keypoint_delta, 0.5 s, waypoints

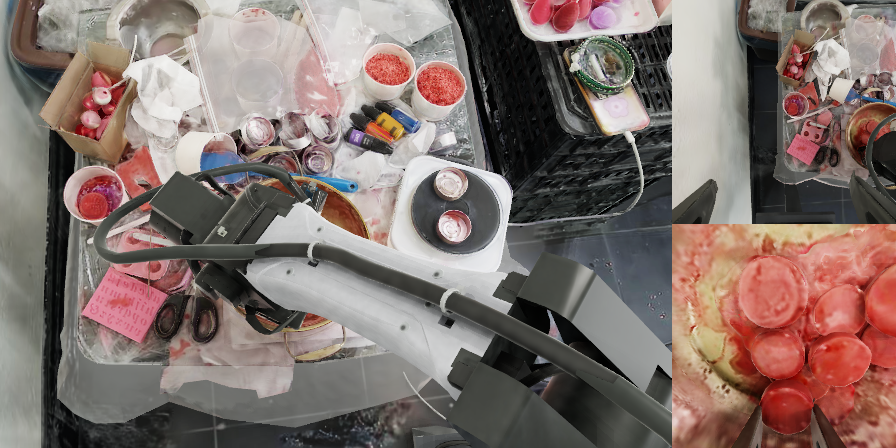R -42 649 116, 0 100 2, 91 1 -41, 31. L -282 361 144, -2 88 47, 100 -2 9, 92. Camera 678, 5 95 30, 100 -5 0

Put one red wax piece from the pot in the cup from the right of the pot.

R520434514496498508485502506 L500500500500499500500499500
